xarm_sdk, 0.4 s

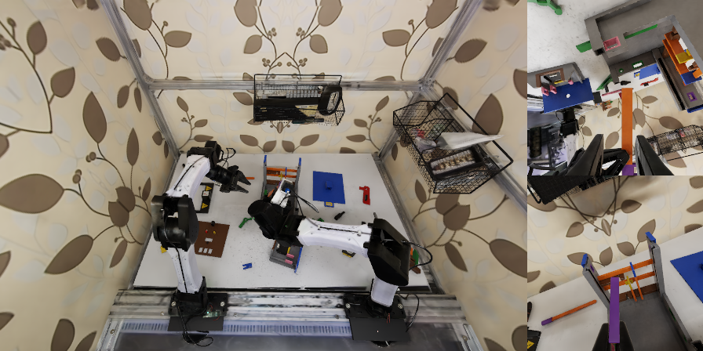R 336 30 229, 97 -12 -21, -19 -92 -35, 4. L 374 148 198, 1 -74 -67, 91 -26 31, 29. Camera -127 70 889, 63 1 -78, 1 -100 -1
right.set_servo_cartesian([336.1, 30.4, 228.7, -121.1, -66.0, -68.4])
right.set_gripper_position(40)
left.set_servo_cartesian([373.7, 147.7, 198.4, 155.3, 42.8, 56.5])
left.set_gripper_position(269)

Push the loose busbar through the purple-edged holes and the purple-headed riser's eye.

right.set_servo_cartesian([369.3, -4.2, 219.1, -155.9, -68.1, -31.8])
right.set_gripper_position(0)
left.set_servo_cartesian([427.8, 194.3, 166.4, 161.4, 33.2, 69.0])
left.set_gripper_position(275)
